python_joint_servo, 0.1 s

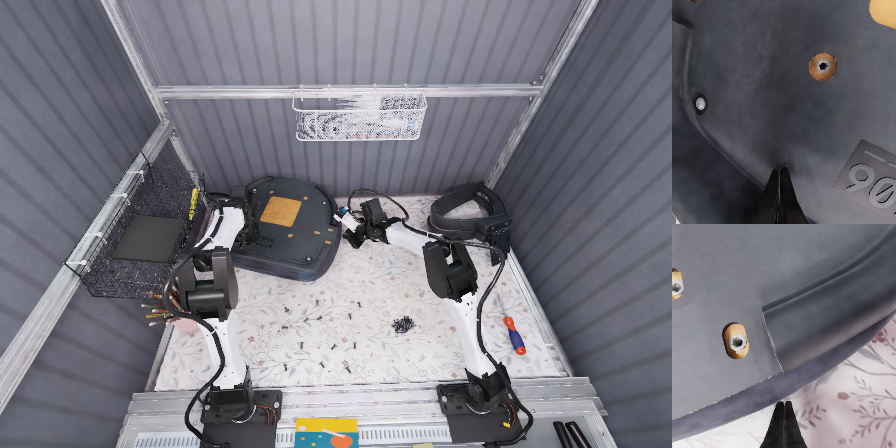R joints 26 140 107 -16 -21 -22, 526 17 27, 40 59 -70, 82 -57 -1, 0. L joints 3 118 99 -55 -11 -2, 460 359 94, 27 22 -94, 13 -97 -19, 0. Camera -126 63 881, 64 -1 -77, -3 -100 -1
right.servo_j([0.449, 2.441, 1.861, -0.280, -0.361, -0.380])
right.gripper.move(0.000)
left.servo_j([0.050, 2.067, 1.721, -0.951, -0.184, -0.032])
left.gripper.move(0.000)

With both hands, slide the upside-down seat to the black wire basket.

right.servo_j([0.480, 2.473, 1.924, -0.256, -0.410, -0.368])
left.servo_j([0.066, 2.034, 1.637, -1.023, -0.172, -0.021])
